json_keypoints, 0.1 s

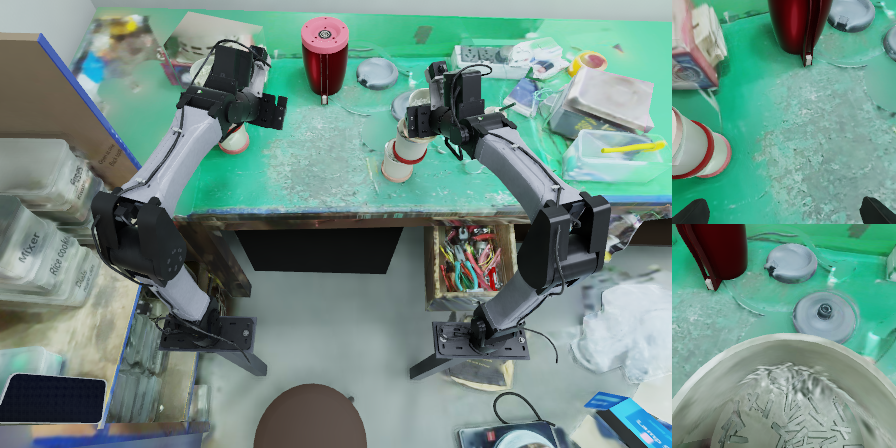R 470 -175 227, 76 19 -62, 25 -97 1, 83. L 453 195 256, 70 -18 -69, -25 -97 -1, 92. Camera -166 27 892, 46 0 -89, 2 -100 1
{"right": {"points": [379.0, -197.9, 302.2, 457.3, -125.5, 226.8, 482.7, -225.1, 227.7]}, "left": {"points": [369.5, 216.1, 339.5, 438.9, 140.8, 255.7, 467.4, 248.8, 256.7]}}

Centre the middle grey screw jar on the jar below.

{"right": {"points": [368.7, -224.5, 332.0, 456.2, -155.6, 264.7, 476.1, -254.0, 264.7]}, "left": {"points": [356.3, 187.4, 340.8, 424.6, 105.1, 262.7, 460.9, 211.1, 263.1]}}
